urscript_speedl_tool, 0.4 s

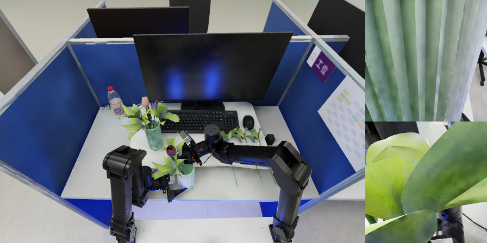R -45 649 342, -91 4 -40, -33 51 79, 4. L -8 800 318, 98 14 17, 17 -1 -99, 72. Camera 854, -1 77 64, 100 2 0

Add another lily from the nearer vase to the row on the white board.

speedl(in_tool([0.138, -0.058, -0.033, -0.02, 0.01, 0.00]), a=5) # right
rq_move(255) # right
speedl(in_tool([0.005, 0.004, 0.001, -0.03, 0.03, 0.02]), a=5) # left
rq_move(66) # left
